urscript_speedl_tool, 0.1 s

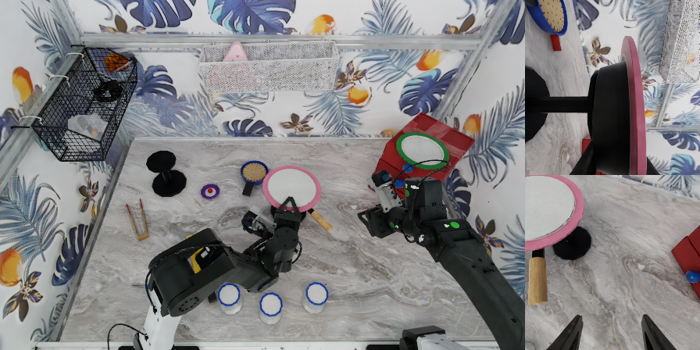R 284 687 427, -30 71 64, 91 0 42, 55. L 81 733 482, 19 5 98, 5 -100 4, 31. Camera 874, 0 78 62, 100 -1 0

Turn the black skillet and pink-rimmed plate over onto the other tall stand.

speedl(in_tool([0.000, 0.000, 0.000, 0.00, 0.00, 0.00]), a=5) # right
rq_move(101) # right
speedl(in_tool([0.083, 0.157, 0.005, -0.08, 0.23, 0.51]), a=5) # left
rq_move(255) # left
